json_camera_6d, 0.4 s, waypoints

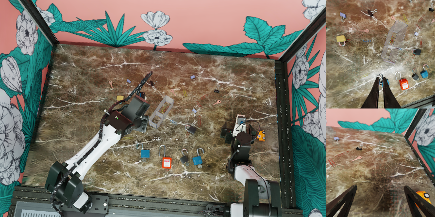R 328 74 1199, 19 -64 75, 98 12 -14, 97. L -90 51 1116, 21 1 98, 96 21 -21, 8. Camera 1226, 0 -30 -95
{"right": {"position": [0.328, 0.074, 1.199], "rotation": [-0.004, -0.761, -0.649, 0.982, 0.118, -0.145], "gripper": 0.097}, "left": {"position": [-0.090, 0.051, 1.116], "rotation": [0.208, -0.977, -0.036, 0.956, 0.211, -0.206], "gripper": 0.008}}

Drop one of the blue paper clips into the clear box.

{"right": {"position": [0.328, 0.074, 1.199], "rotation": [-0.004, -0.760, -0.650, 0.982, 0.119, -0.145], "gripper": 0.097}, "left": {"position": [-0.005, -0.034, 1.115], "rotation": [0.445, -0.868, -0.219, 0.848, 0.488, -0.208], "gripper": 0.003}}
